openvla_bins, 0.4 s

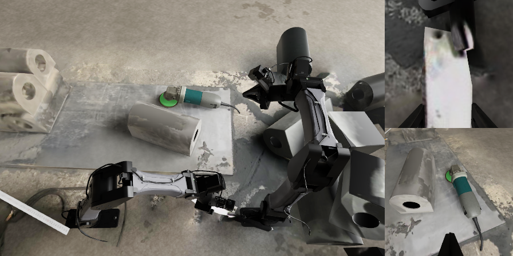R 205 -128 789, -79 -6 61, 42 -78 47, 0. L 88 314 848, 43 59 69, -35 81 -47, 52. Camera 904, 1 -51 -86

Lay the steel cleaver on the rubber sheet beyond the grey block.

128 128 128 128 128 128 0 108 111 104 126 120 135 33
